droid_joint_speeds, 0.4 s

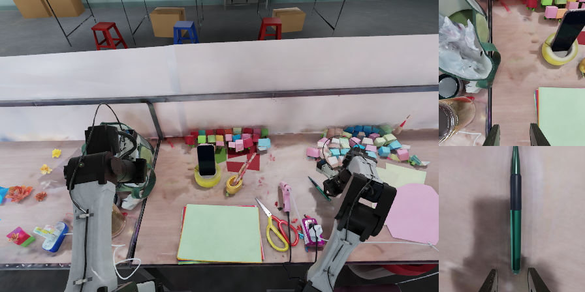R joints -31 124 97 -58 -8 -56, 378 -437 44, 12 7 -99, 41 -91 -1, 30. L joints 11 78 97 -76 8 10, 307 268 324, 57 -2 -82, -2 -100 1, 30. Camera -78 12 860, 67 1 -74, -1 -100 -2

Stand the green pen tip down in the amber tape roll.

[0.00, 0.00, 0.00, 0.00, 0.00, 0.00, 0.67, 0.01, -0.03, -0.02, -0.01, 0.01, -0.01, 0.68]
